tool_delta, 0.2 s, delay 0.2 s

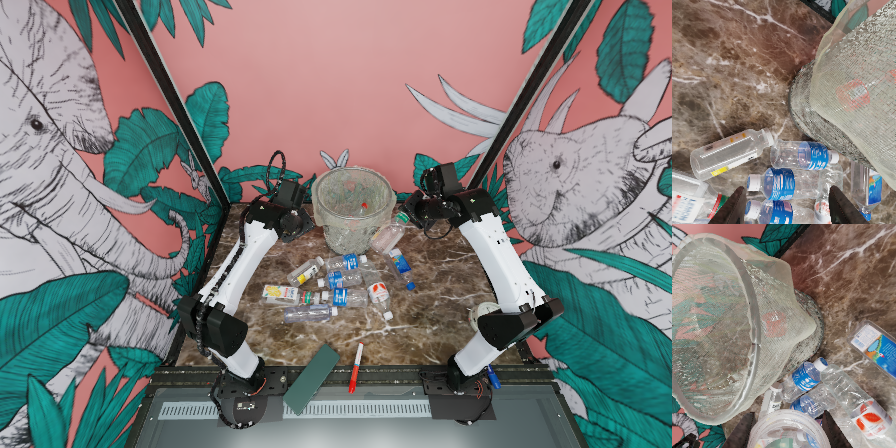R 215 559 500, -27 77 58, 69 58 -44, 39. L -106 622 486, 14 84 52, 86 -36 37, 50. Camera 890, 0 78 63, 100 0 0

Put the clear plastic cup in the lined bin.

R528440489518512507497 L491456497513500480501
